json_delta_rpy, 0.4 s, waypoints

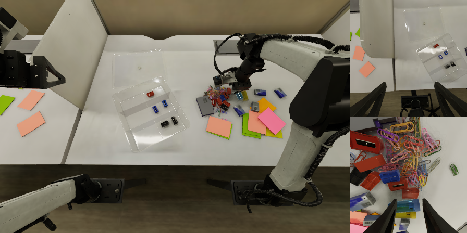R 442 -264 36, 6 1 -100, 99 10 6, 50. L 275 348 296, 46 -2 -89, -3 -100 1, 94. Camera 57 5 554, 41 1 -91, 1 -100 -1

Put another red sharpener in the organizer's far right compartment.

{"right": {"position": {"x": 1.1, "y": 0.2, "z": -23.6}, "rotation": {"roll": -0.2, "pitch": 3.0, "yaw": -1.1}, "grip": 0.54}, "left": {"position": {"x": -0.1, "y": -0.1, "z": 0.1}, "rotation": {"roll": 0.0, "pitch": 0.0, "yaw": -0.1}}}
